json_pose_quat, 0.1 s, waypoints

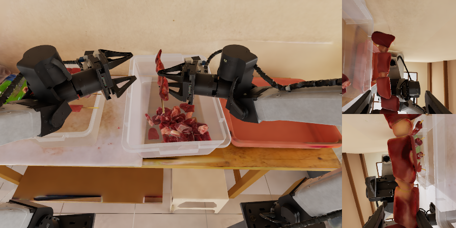R 311 3 240, 31 95 -8, -10 -5 -99, 39. L 335 88 263, 49 -87 -2, 3 -1 100, 70. Camera -59 11 570, 61 -5 -79, -7 -100 2
{"right": {"position": [0.311, 0.003, 0.240], "rotation": [0.674, -0.721, 0.142, -0.080], "gripper": 0.039}, "left": {"position": [0.335, 0.088, 0.263], "rotation": [0.678, 0.690, 0.189, 0.168], "gripper": 0.070}}

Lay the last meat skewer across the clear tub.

{"right": {"position": [0.316, -0.002, 0.267], "rotation": [0.692, -0.701, 0.127, -0.116], "gripper": 0.000}, "left": {"position": [0.334, 0.086, 0.268], "rotation": [0.684, 0.687, 0.178, 0.168]}}
